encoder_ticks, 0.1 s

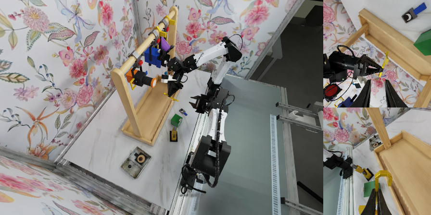R joints 26 82 53 -15 -49 -7, 266 -31 195, 9 88 -46, 84 -31 -44, 4. L joints -91 75 57 -33 -49 88, 120 -17 223, 75 -43 -51, -1 76 -65, 27. Camera 92 508 883, 22 -52 -83, -92 -38 -1
2347,2985,2651,1873,1494,1966,4,1014,2904,2701,1668,1494,3044,27

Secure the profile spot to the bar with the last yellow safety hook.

2365,3002,2674,2002,1405,2076,0,1014,2904,2701,1668,1494,3044,26
